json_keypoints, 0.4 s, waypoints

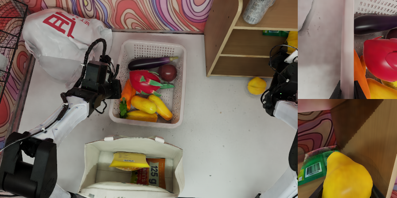R 546 -445 200, 90 -43 -2, -43 -89 -12, 53. L 425 175 92, 55 -27 -79, -8 -96 27, 15. Camera 32 44 905, 39 1 -92, 4 -100 1
{"right": {"points": [437.7, -393.5, 201.8, 561.7, -412.6, 204.1, 530.2, -478.0, 195.1]}, "left": {"points": [358.8, 207.1, 186.1, 423.8, 157.8, 96.3, 426.7, 191.2, 86.8]}}

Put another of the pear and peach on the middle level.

{"right": {"points": [450.5, -393.6, 202.4, 574.1, -407.2, 212.7, 549.0, -470.2, 203.1]}, "left": {"points": [358.9, 207.1, 186.1, 424.1, 160.5, 95.6, 426.5, 188.7, 87.6]}}
